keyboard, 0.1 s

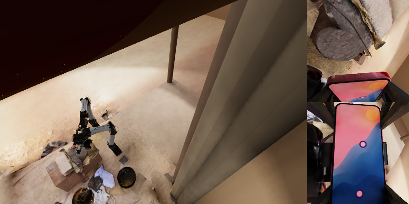R -783 1401 764, -30 55 -78, -79 -60 -12, 73. L -753 1381 665, -58 81 -4, -81 -58 -11, 73. Camera 1818, 0 74 67, 100 0 0

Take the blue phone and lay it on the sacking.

R> r1 x41 L> z19
